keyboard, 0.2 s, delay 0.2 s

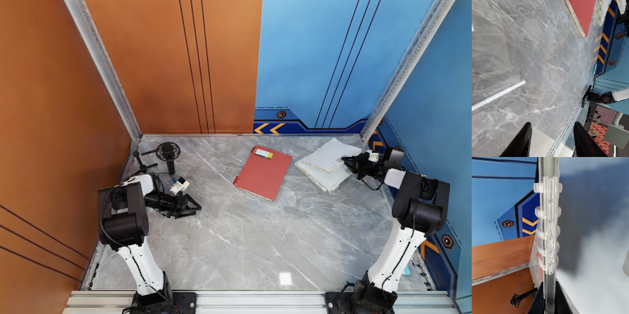R 464 800 635, -53 43 73, 24 90 -36, 9. L -155 815 410, 84 54 2, 54 -84 -1, 45. Camera 890, 0 77 63, 100 0 0

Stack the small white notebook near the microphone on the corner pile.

R> f1 x1 L> a1 w1
